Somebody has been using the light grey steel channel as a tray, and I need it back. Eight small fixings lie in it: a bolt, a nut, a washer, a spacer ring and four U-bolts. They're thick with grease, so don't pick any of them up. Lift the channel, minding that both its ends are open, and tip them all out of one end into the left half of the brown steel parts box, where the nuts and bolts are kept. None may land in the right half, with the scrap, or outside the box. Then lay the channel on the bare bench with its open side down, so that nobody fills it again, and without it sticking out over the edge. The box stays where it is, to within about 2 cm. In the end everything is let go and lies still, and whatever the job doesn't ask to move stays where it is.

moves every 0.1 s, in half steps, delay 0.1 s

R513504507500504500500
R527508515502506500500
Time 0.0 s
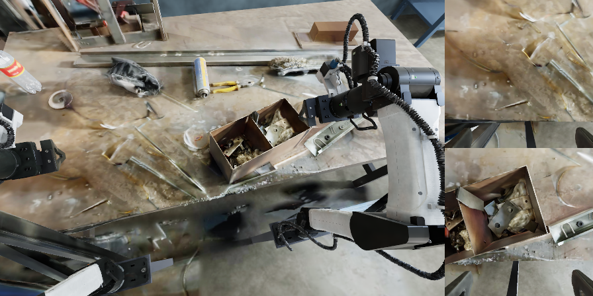C562 R574617339491590542598500520094 L400614301488588546597501523094

R558520533504518499500
R584530550506528500500
R609542568511540499500
R622544582515546498500
R630548588519552497500
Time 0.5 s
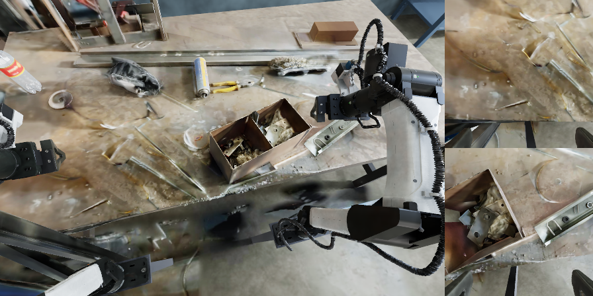C562 R589623344499590543600500502094 L400614301488588546597501523094

R635548594522558495500
R640552593522562493500
R642556593525564492500
R643562589525566492500
R644566585525568492500
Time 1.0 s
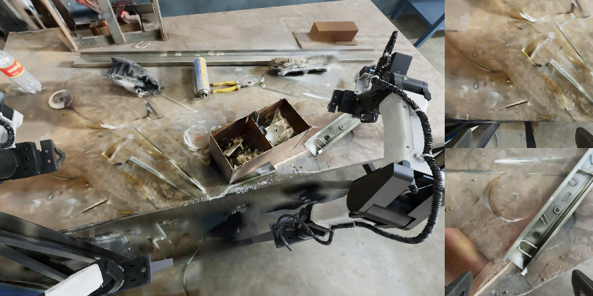C562 R613638358516587546595499468094 L400614301488588546597501523094

R640572582525570490500
R637578580525572490500
R625584570525570490500
R618584563525568490500
R599574548521556489500
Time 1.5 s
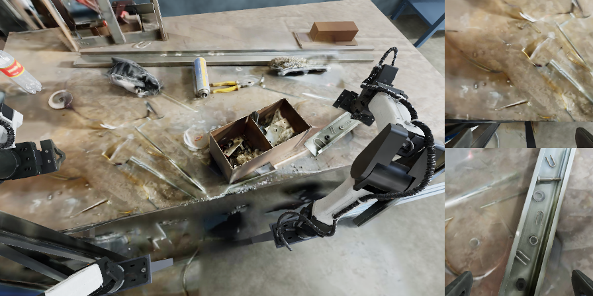C562 R635657371536584542575501434094 L400614301488588546597501523094

R583562537519546488500
R564540526517532490500
R549526518515524491500
R536512511510516492500
R527506507506512493500
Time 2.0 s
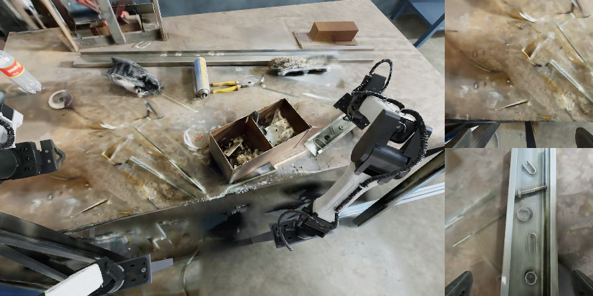C562 R645669377546580539561504421094 L400614301488588546597501523094

R520504501503510495500
R519506499503508497500
R517506498501508496500
R515506498501508496500
R515508498501508496500
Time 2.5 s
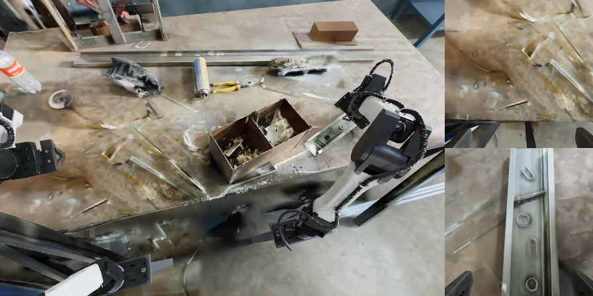C562 R646669378548578540559505419094 L400614301488588546597501523094

R515508498500508498500
R515508498500506498500
R515508498500506498500
R515508498500506498500
R515508498500506498500
R513508497500506498500
R513508497500506498500
R513506497500506498500
R511506499500506498500
R511506499
R511506499
R511506499
R511504499
R511504499
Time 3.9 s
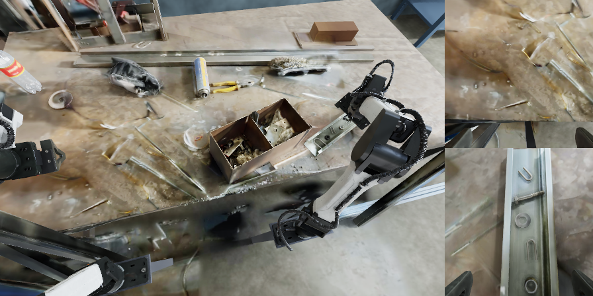C562 R647670378548578539558505419094 L400614301488588546597501523094

R508500500
R506498500
R504498501
R504498501
R506508501498500500500
R506518501496500501500
R512536503493500502500
R516548504491500504500
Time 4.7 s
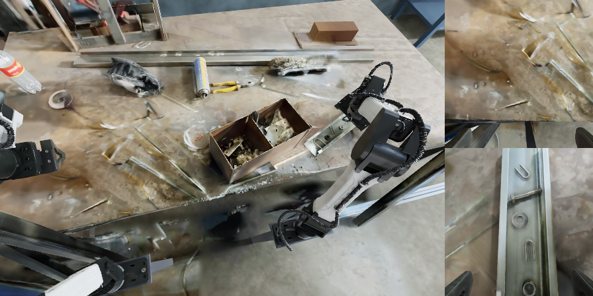C562 R648671377549579538557504418094 L400614301488588546597501523094

R517548506491500502500
R516540512493498502500
R513528516496498501500
R512520517498498500500
R511510515
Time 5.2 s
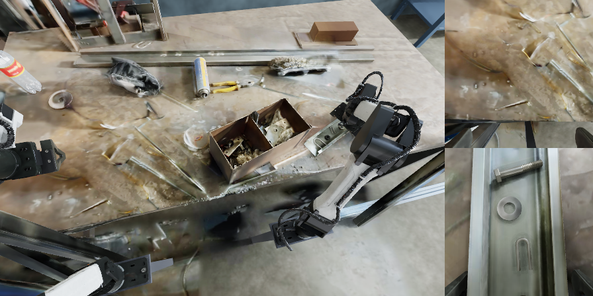C562 R649685376545584530556499417094 L400614301488588546597501523094

R509506513498498500500
R509496513500498498460
R508496510500498498460
R503496505498498500460
R503496505498498500460
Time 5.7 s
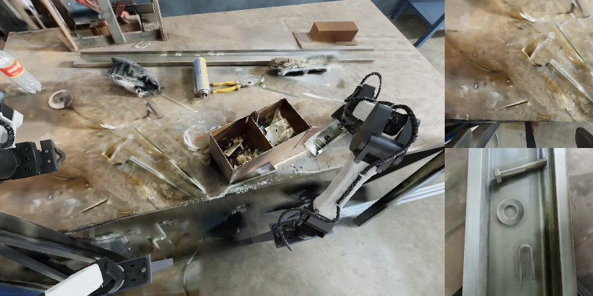C562 R650687377546584530556499417072 L400614301488588546597501523094

R503496505498498500460
R503496505498498500460
R503496505
R503496505
R503496505
R501496502
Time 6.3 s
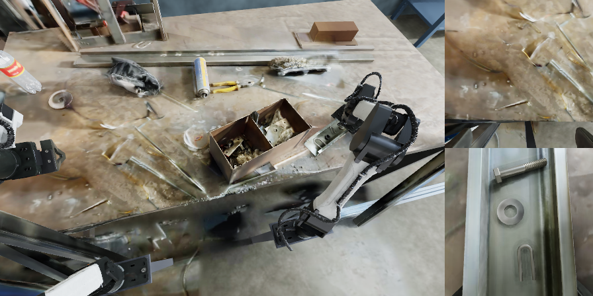C562 R650687378546584530556499417072 L400614301488588546597501523094

hold
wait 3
R513460516508498494490
R525422531516500485490
R538372545526500480490
R550320556535502474490
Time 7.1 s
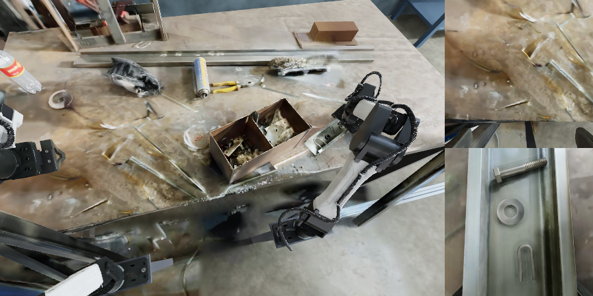C562 R650687378545584529556499417072 L400614301488588546597501523094

R557276562543504469490
R564238567550504465490
R559220568554504464490
R553214561554500466490
R537210549553494470490
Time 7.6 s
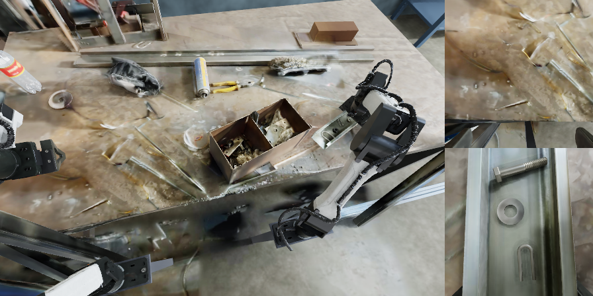C562 R654674381546584529556497418072 L400614301488588546597501523094

R524208537552488474490
R499202531556478481490
R477190527562468484490
R442184527566458490490
R414174524572448493490
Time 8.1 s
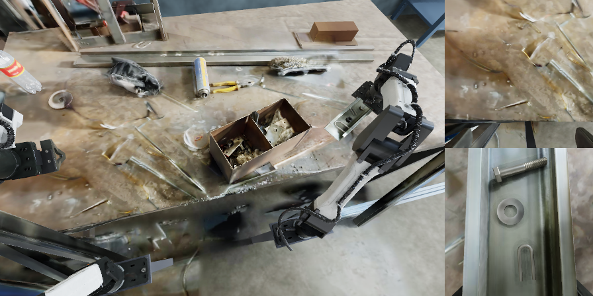C562 R655658383539586534563502422072 L400614301488588546597501523094

R383174522575444496490
R363180519579440499490
R343198516578440503490
R328218513575438506490
R307238514574436510490 L504500509502502499500
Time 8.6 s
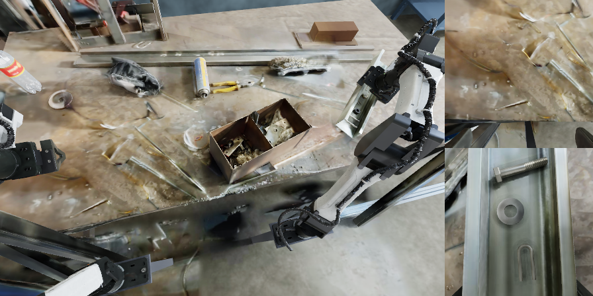C562 R640637382516586549577520440072 L400614301488588546597501523094

R293252512572436516490 L508502516505504497500
R288262507572438518490 L519504538510508492500
R289266501571440522490 L531504557516514487500
R293268496570444524490 L551504585524520479500
R294270492572446526490 L563504602529526474500
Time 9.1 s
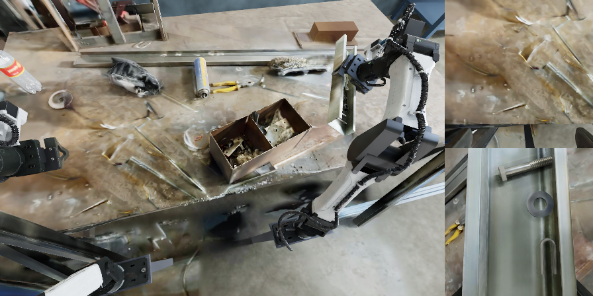C562 R609628384486583554586537464072 L402615304491587549598499520094

R295274488571450530490 L579502613534530469500
R292276483570452534490 L587498614537532466500
R291282479567452537490 L597490609538534464500
R294288475564454541490 L600486603538536464500
R296292476563454545490 L606482595536536464500
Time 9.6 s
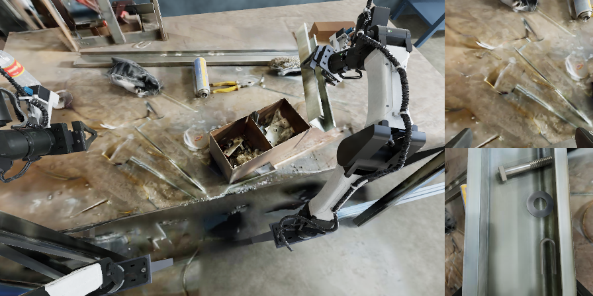C562 R577622385465579551586549485072 L415618321513578561598482501094

R300292477565456547490 L610482587534538463500
R305292482566458549490 L613480576532540463500
R305292486565458551490 L615478566532542463500
R308298491565460553490 L616476554530544462500
R309304496563460555490 L618476546528544462500
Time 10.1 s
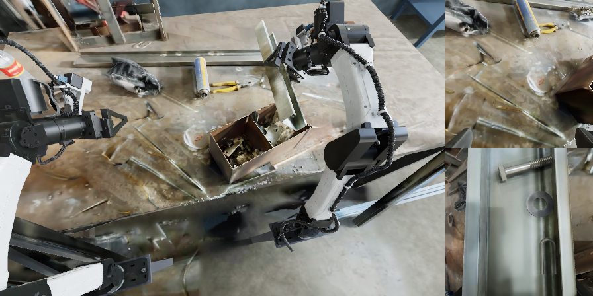C562 R549619384450574544582557497072 L432619333538565566592467480094

R311316504560460558490 L613474534526544463500
R311326515558460558490 L609476525523542465500
R321340523556464557490 L593476515522538470500
R329342523554466557490 L582478508519534474500
R353340521556470557490 L563480505516528479500
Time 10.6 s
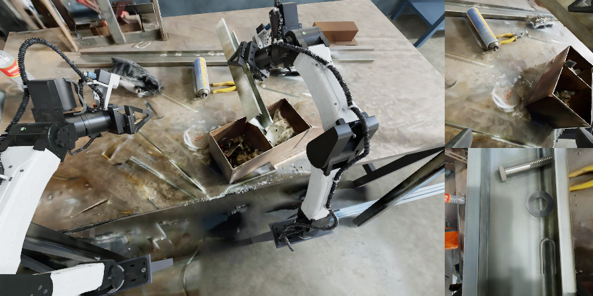C562 R517622386436568536575566508072 L452618339564548560577455455094

R369330521558472558490 L549482504513524483500
R394320521560474556490 L532486502510518486500
R408314522560476556490 L525492500507514489500
R423304518563478555490 L521494499504512491500
R431296512563478553490 L519496499502510492500
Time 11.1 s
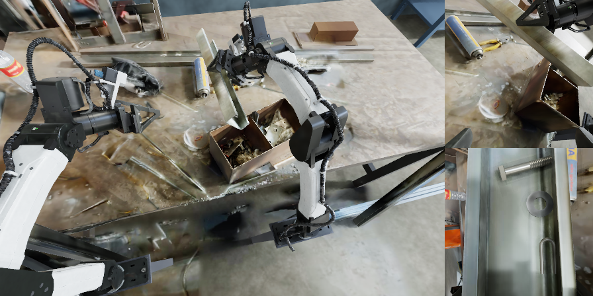C562 R502633391433567532572569509072 L457616339571541558570453447094

R438286501561478552490 L519496499501510494500
R441282496562478550490 L516496500501510494500
R444282492560478550490 L516496500501510494500
R444284492560478550490 L517496498501508494500
R446284493560478550490 L517494498503508495500
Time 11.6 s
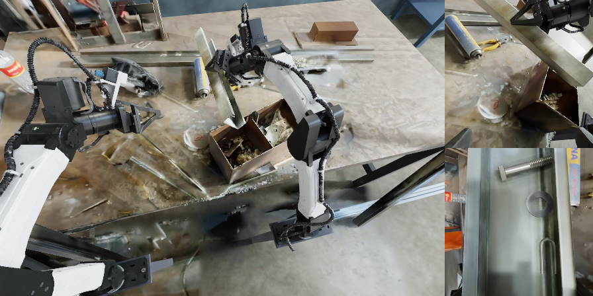C562 R500634393432565533571569510072 L457616340571541557570452447094

R446284493560478550490 L515492498503508495500
R447286491560476548490 L515494498503508495500
R447286491558476548490 L515494498503508495500
R449286489558476548490 L515494498503508495500
R447286489558476548490 L515494498503508495500
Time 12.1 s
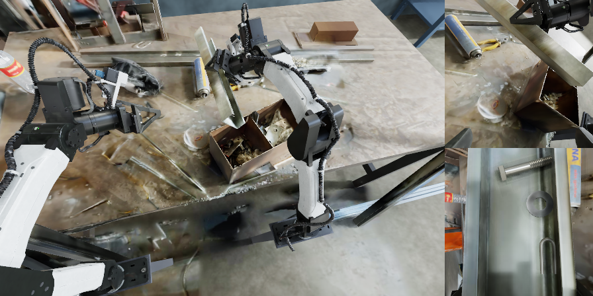C562 R500633393432565534571570510072 L457616340571541557570452447094

R450286487558476548490 L515494498503508495500
R450286487558478548490 L513494499503508495500
R450286487558478548490 L511496499501506496500
R450286487558476548490 L506500500
R450286487558476548490 L504502501
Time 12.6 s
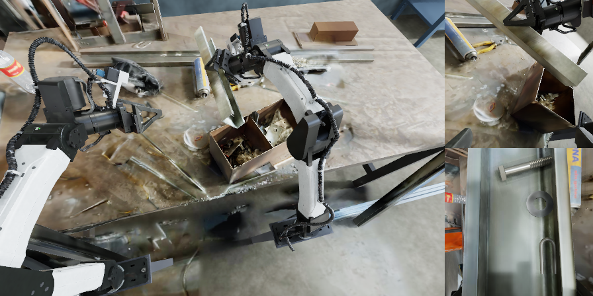C562 R500633393432565534571570510072 L459615339574538556568452444094

R450286487558476548490
R450286487558476548490
R448286487558476548490
R450292487556478547490
R454306486555478545490
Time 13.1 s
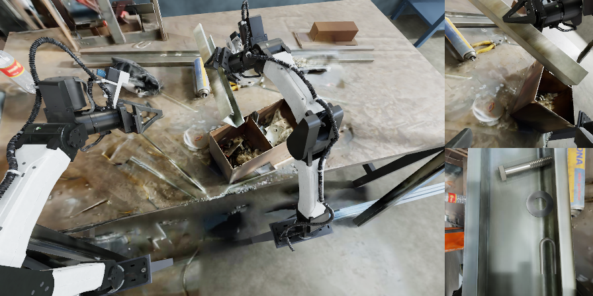C562 R500631393431563534570571511072 L459615339574538555567452444094

R462320486549480541490
R468328486548482539490
R472328489548482537490
R472328489548482537490
R472328489548482537490
R475316475553482542490
R479302460559480546490
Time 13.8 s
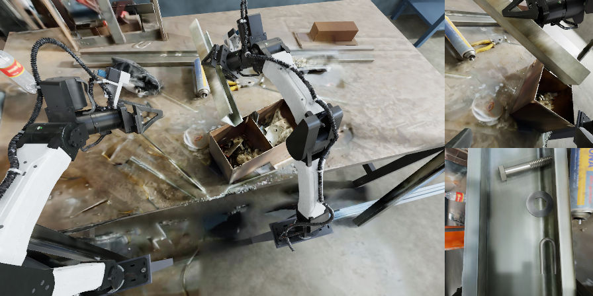C562 R497628393428560535567573514072 L459616339574538555567451444094

R480284448569476554490
R481258435579472563490
R480236433589468572490
R480222431600466577490
R486218431603468575490
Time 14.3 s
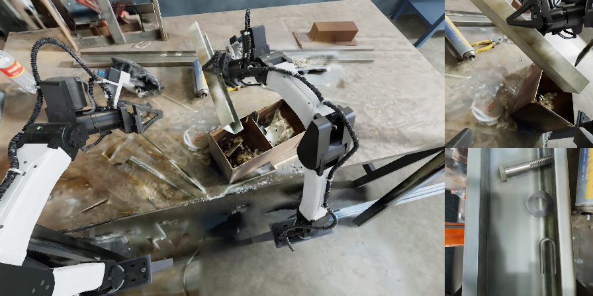C562 R497629388422551535560578519072 L459616339574538555567451444094

R494226424604470571490
R502234418603472565490
R509240414603476559490
R516242411604480555490
R520240410605484551490
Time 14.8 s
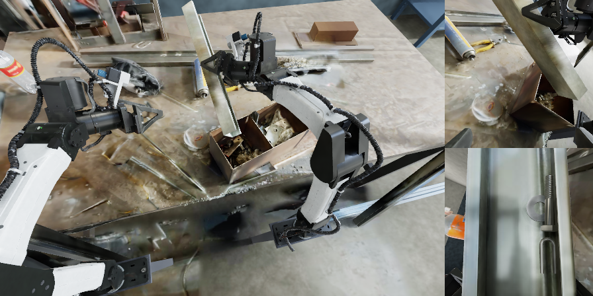C562 R495619384412528539543582538072 L459616339574538555567451444094

R528240406605488549490
R531242401606490547490
R536248396604492547490
R539254392604494545490
R542264389602496544490
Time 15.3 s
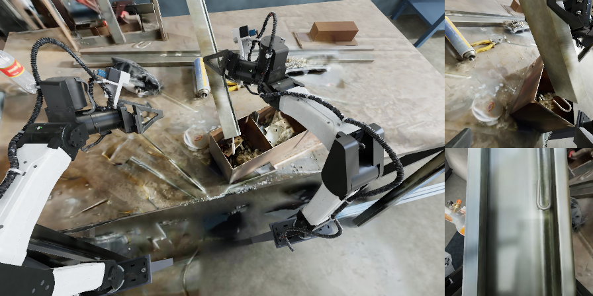C562 R497608378410511542535576555072 L459616339574538555567451444094

R547274388600496544490
R550286385599498541490
R552296381597500541490
R555306378597504541490 L499494496503500497500
R558312374597506541490 L500488492506500493500
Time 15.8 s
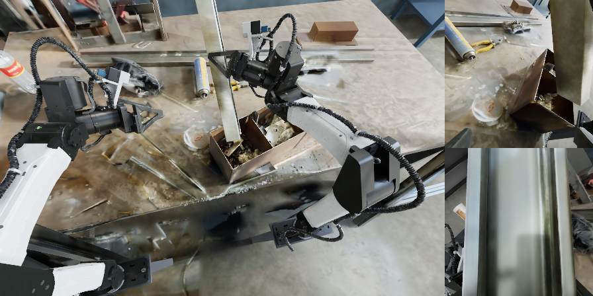C562 R500596370409494541527566570072 L459616339574538555567451444094

R561318371599506541490 L503474480514500487500
R565322366598506543490 L502464466521500481500
R566322358598504545490 L509442449531502475500
R568320352596502545490 L513416441543504469500
R559280338594494552490 L524394444551508468500
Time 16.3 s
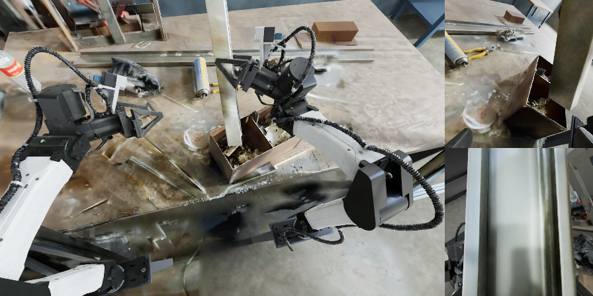C562 R504589360410478538522552583072 L461613336578527557562449440094

R550242325588486559490 L530390448556510467500
R530254322578480561490 L544384455556514465500
R518272323565476560490 L551380459557516463500
R516318337554478555490 L554376464555516462500
R518360362543482550490 L555378470551514461500
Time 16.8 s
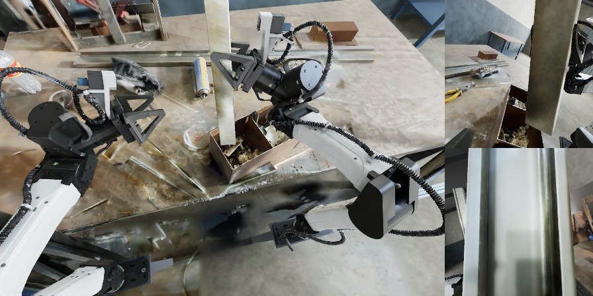C562 R499569343410460518502536593072 L469594328585492552545460420094

R528396396534490546490 L545404484540510463500
R533416424527498542490 L536418495532506465500
R547418446525504541490 L516426502524498469500
R551424459523510539490 L505432503519494472500
R553428468521512538490 L493450504512490478500
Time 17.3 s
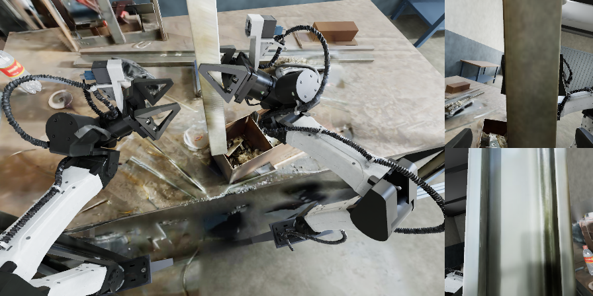C562 R493564331411454503487530595072 L481580324588468536528473408094

R550430471520512536490 L487468509506488485500
R550432471518512535490 L486480513499488487500
R550434473518512535490 L485486517497488489500
R550434473518512535490 L485488517496488491500
R550434473518512535490 L487490517496488491500
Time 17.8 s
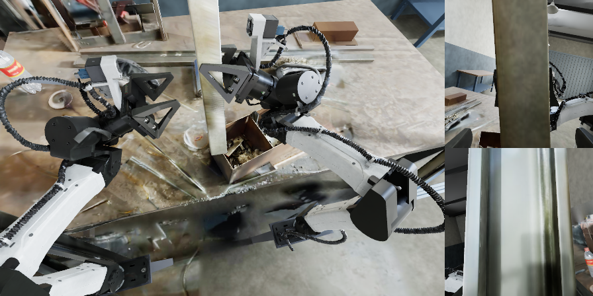C562 R494564330412453502487529595072 L481576323586462534526476406094

R549434475518514535490 L487490517496488491500
R548436475516514533490 L487490517496488491500
R548436475516514533490 L487492517496488491500
R548436475516514533490 L487492517496488491500
R548436475516514533490 L487492517496488491500
R548436475516514533490 L487492517496488491500
R547436477516514533490 L487494517496488493500
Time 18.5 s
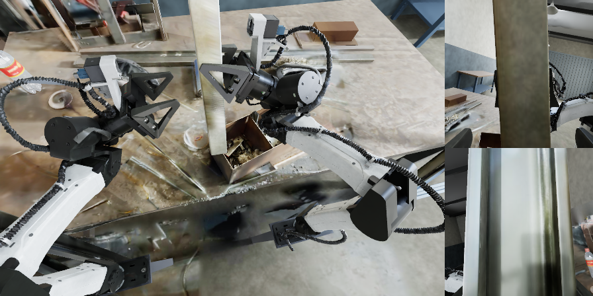C562 R494563330412453502486529595072 L481576323586462534526477406094

R547438477516514533490 L490494516496490493500
R544442480515512531490 L490496514496492493500
R541448484512512528490 L490496514495492495500
R536452486510512525490 L490496514497492495500
R535456490506512524490 L490496514497492495500
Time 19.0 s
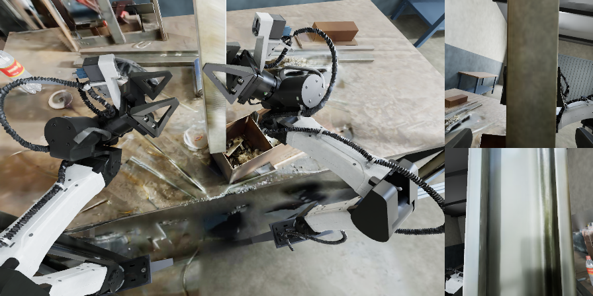C562 R495561328414449500486524596072 L481576323585461535527476407094

R533458492506512524490 L490496514497492495500
R533458492506512524490 L490496514497492495500
R533458492506512524490 L490496514497492495500
R533458494506512524490 L490496514497492495500
R534458494504512524490 L493496513497492495500
R532460496505510522490 L493498511497494495500
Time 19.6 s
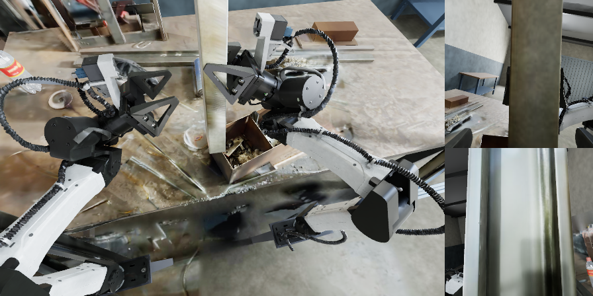C562 R496560328415448500486523596072 L481575324584460536528476407094

R530462495505510520490 L496500507
R528466497503510519490 L497502505
R525468498502510517490 L497502503
R525468500502510517490 L499502504
R525470500502510517490 L499502504
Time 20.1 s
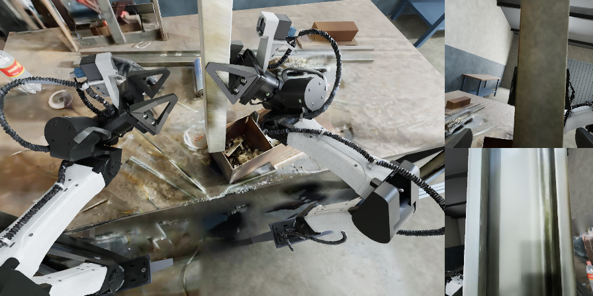C562 R497559327416446500486521597072 L480575325583459538529475408094

R524470502502510517490 L499502504
R524472502502510517490
R522472501502510517490
R522472501502510517490
R522472501502510517490 L509500498500502500500
R524472502502510517490 L517496496502504500500
R524472502502510517490 L535492492508508502500
R522472501502508515490 L550490490512510503500
R520476501500508515490 L556492491512512503500
R518478500501506513490 L558494492514510503500
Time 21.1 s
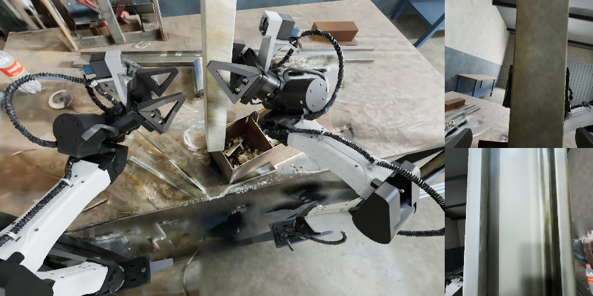C562 R497558327417445500487521597072 L484574324584458534526475407094

R518478502501506513490 L557494494512510503500
R516480502499506512490 L557494494510512502500
R516480502499506512490 L554496497508512502500
R516480504500506510490 L551500500506510501500
R516482504500506510490 L541504502506508501500
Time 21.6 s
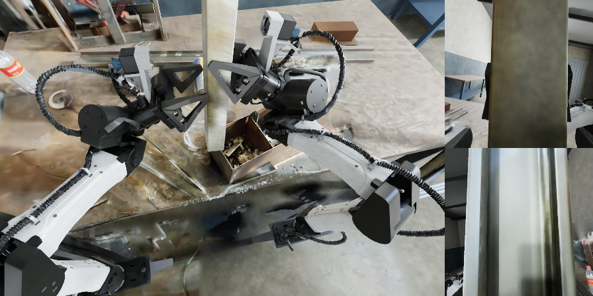C562 R498558327417444500487520597072 L496572324587458524517479404094

R516482504500506510490 L531504500506506501500
R516482504500506510490 L516502500506502501460
R516482504500506510490 L507500496506500501460
R516480502500506510490 L503500497504498501460
R514482501500506510490 L502502500502498500460
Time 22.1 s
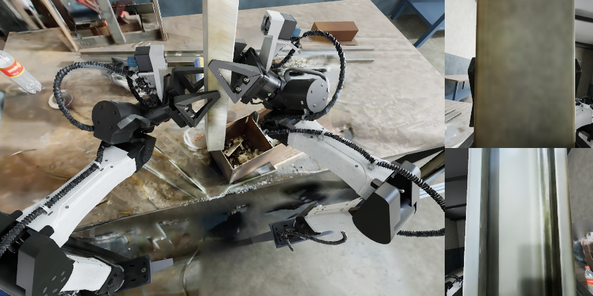C562 R498558327417444501487520597072 L502573324588457520512481403072

R514482501500504510490 L502502500502498500460
R514482501500504510490 L502502500504498501460
R514482501500504510490
R514482501500504510490
R514482501500504510490
R512482501500504510490
R512484501500504510490
R512484501500504508490
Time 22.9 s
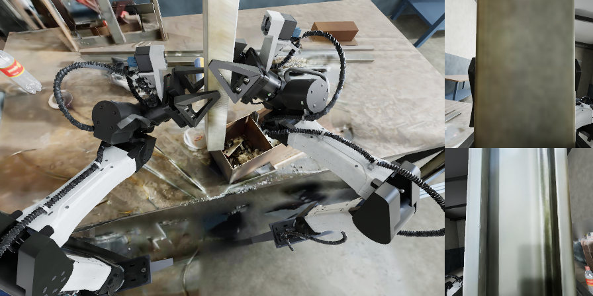C562 R498558327417444500487520597072 L502573324588457519512481403072

R512484501500504508490
R512484503498504508490
R512484503498504508490
R510484502498504508490
R510484502498504508490
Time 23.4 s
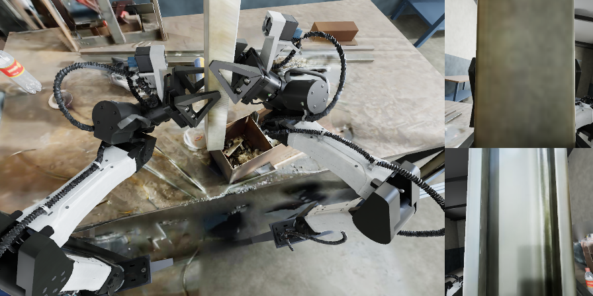C562 R498557327418443500487519597072 L502573324588457519512482402072

R510484502496504507523 L484456482517494490490
R509486504496504507523 L467412461532490479490
R529496507495506503520 L454384443542488471490
R516546516493498478500 L437346422549486459490
R514602528485500445500 L431344431544486457490
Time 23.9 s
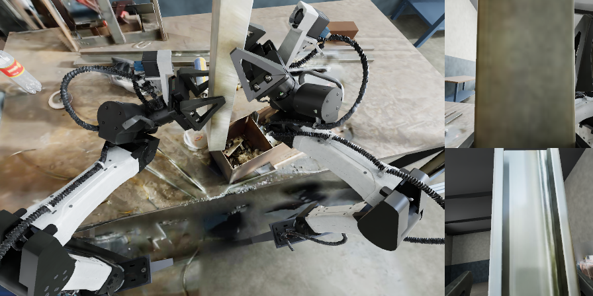C562 R508546324429429503491514599094 L504574322590459516511488401072

R512648544472506421500 L426348440537484458490
R482684555459504401500 L426352442534482463490
R448716584441502388500 L429354439534482469490
R424742615424500384500 L422370439533478485490
R421764633414502382500 L414380439532476498490
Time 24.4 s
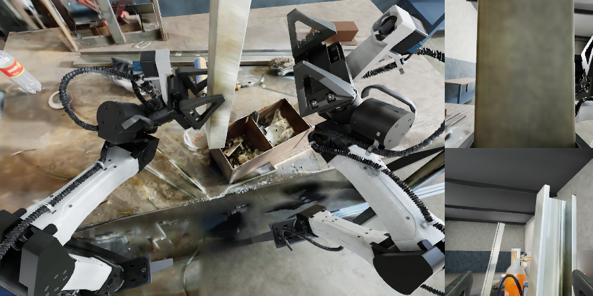C562 R526540313427432506508500600094 L504574323589458518514488402072

R433770628412504383500 L388408443529472517490
R449768605414504384500 L375432440529472534490
R461768583416504382500 L369464440528478544490
R470766569416504382500 L378490445526484552490
R480776557413506377500 L388512445522494551490
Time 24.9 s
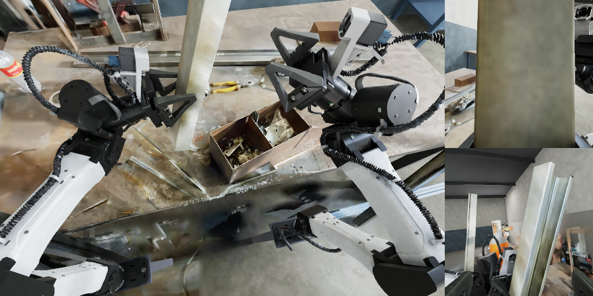C562 R523553324414457528525513596094 L486584330592487538535483408072

R486792548410508372500 L395526449518502550490
R494810540404512367500 L398520454516506543490
R502824532399518359500 L402500457519508538490
R511836523396524354500 L409484469527510533490
R517848515393526350500 L414486483530510530490
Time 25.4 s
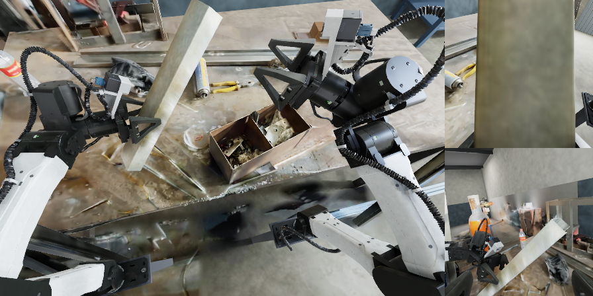C562 R523561330412479542540515591094 L463611332584526547552477418072

R519860505390528345500 L418492492528508528490
R520872495385528341500 L421496501525504525490
R520872484385524343500 L428490509523502522490
R525862473388522348500 L434482518526502519490
R529834460395516360500 L442472527529500516490
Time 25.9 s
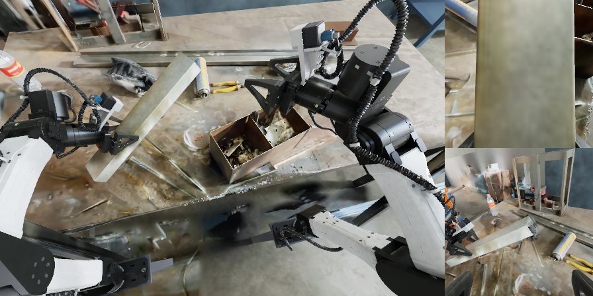C562 R525580338426521564567514573094 L438637333564561546566486426072

R529798450403508377500 L444466535532500514490
R529748443415500402500 L451466539532498512490
R527698443425494430500 L452476544528494511490
R513658439432486450500 L460480546528492511490
R499640440435480463500 L467488549528490511490
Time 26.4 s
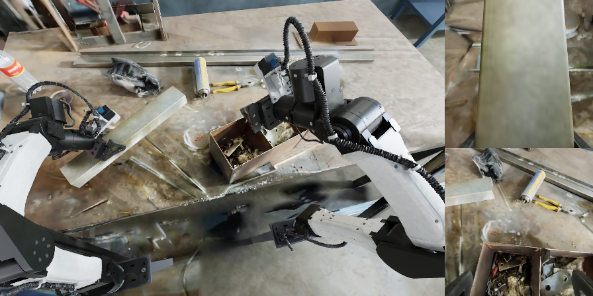C562 R529604339459562567583494556094 L421653334543580542573497431072

R490636440435476469500 L483494549532494506490
R486638439435474471500 L495498552533496500490
R483638438435474471500 L508488558539500491490
R483636438435472473500 L515478564543500486490
R481636437435472473500 L519466571548502481490
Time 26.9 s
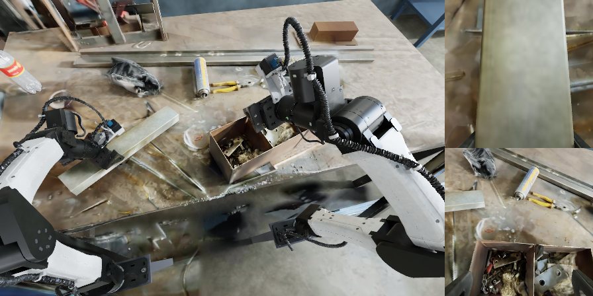C562 R531605339463563569584492553094 L415670332528589537576503435072

R481636437435472473500 L521460573548504481490
R481636437435472473500 L522470567542504480490
R481636437435472473500 L523480557536502480490
R481636437435472473500 L521484538527500482490
R481636437435472473500 L517488521516498484490
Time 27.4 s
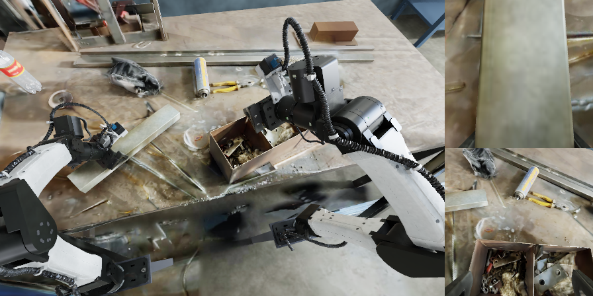C562 R531605339463563568584491553094 L415677336529585544575508435072

R483628438438474476500 L513494505505496487490
R487610435443476482500 L510504492497494489490
R492588434450478487500 L506520475486492490490
R494578435453480490500 L505536456477490494490
R493576436455480491500 L504530458479490495490
